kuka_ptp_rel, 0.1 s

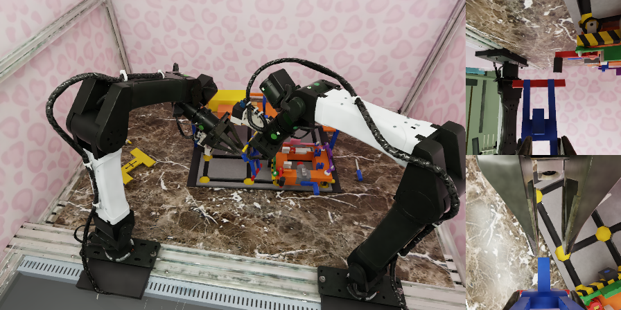R joints 44 89 80 -54 -15 -23, 241 -12 198, 12 49 -87, 94 -33 -5, 38. L joints -22 101 79 -57 59 -101, 262 34 179, -27 -82 -52, 95 -30 -2, 23. Camera -278 -32 746, 67 10 -74, 15 -99 0

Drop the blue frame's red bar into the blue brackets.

R: GRIP(0.0)
L: PTP_REL {A1 0.41, A2 0.24, A3 0.87, A4 -1.30, A5 0.02, A6 1.05}
L: GRIP(23.6)
